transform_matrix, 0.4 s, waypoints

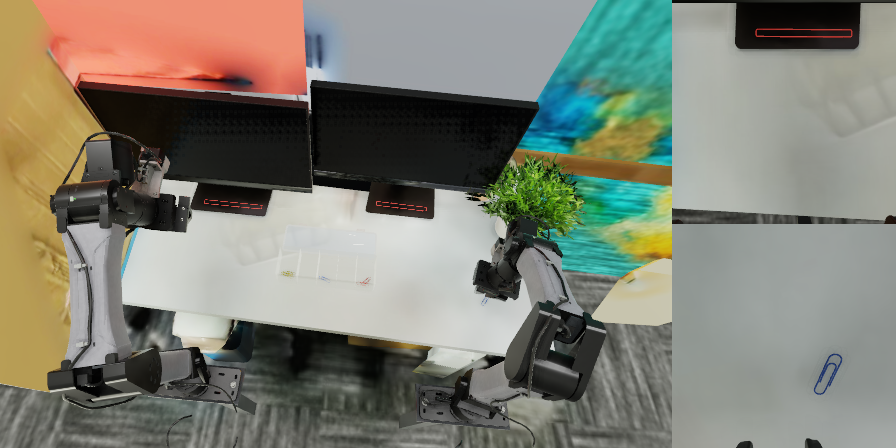R 262 -365 66, 4 5 -100, -28 -96 -6, 25. L 274 359 305, 48 2 -88, 0 -100 -2, 91. Camera -107 -3 966, 51 2 -86, 8 -100 2
right matrix: 0.960 -0.276 0.037 0.262 -0.278 -0.959 0.050 -0.365 0.022 -0.058 -0.998 0.066; gripper: 0.025
left matrix: 0.876 0.002 0.483 0.274 -0.009 -1.000 0.019 0.359 0.483 -0.021 -0.876 0.305; gripper: 0.091

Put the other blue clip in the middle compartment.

right matrix: 0.922 -0.385 0.037 0.263 -0.385 -0.923 -0.003 -0.392 0.036 -0.012 -0.999 0.025; gripper: 0.026
left matrix: 0.876 0.001 0.483 0.274 -0.008 -1.000 0.017 0.359 0.483 -0.019 -0.875 0.305; gripper: 0.092
